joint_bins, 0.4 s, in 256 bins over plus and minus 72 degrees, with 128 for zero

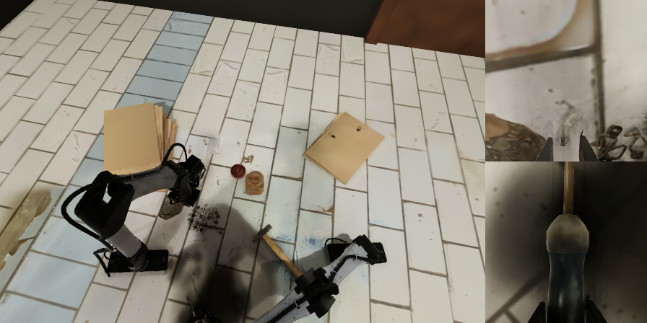R joints 120 156 144 -67 20 88, -230 134 21, 19 33 -92, 52 -83 -19, 28. L joints -37 95 50 -45 1 -13, 210 224 22, 1 -1 -100, -40 -92 1, 18. Camera -185 41 991, 51 -3 -86, -4 -100 1

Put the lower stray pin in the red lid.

128 124 126 127 128 128 0 128 129 127 130 128 128 51
